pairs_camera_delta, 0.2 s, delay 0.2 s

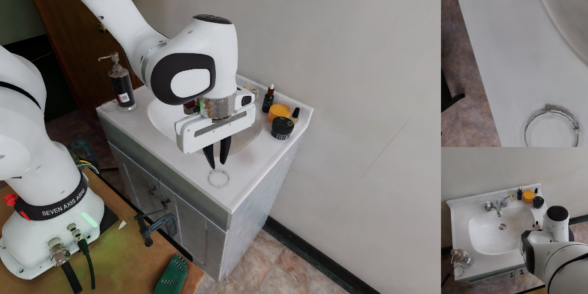R -9 37 607, 1 76 65, 81 -38 44, 24. Camera 534, 6 -69 -72

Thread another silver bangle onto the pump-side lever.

position x=+8 y=+20 z=-15 rotation rx=+0.9 ry=+1.1 rz=+2.3 grip=-1
